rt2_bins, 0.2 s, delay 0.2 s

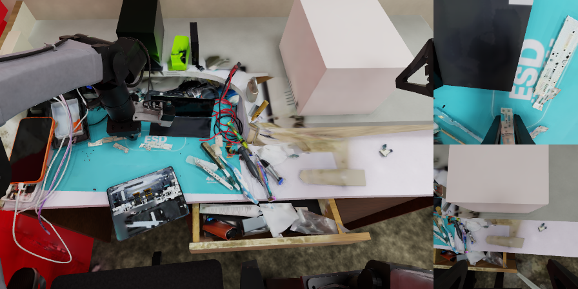R 277 -352 309, 48 1 -88, 0 -100 -1, 92. L 395 150 13, -2 0 -100, -100 -5 2, 16. Camera 62 -5 553, 47 -9 -88, -10 -99 5

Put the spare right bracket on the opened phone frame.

0 128 128 128 128 128 128 0 128 127 129 126 129 128 240
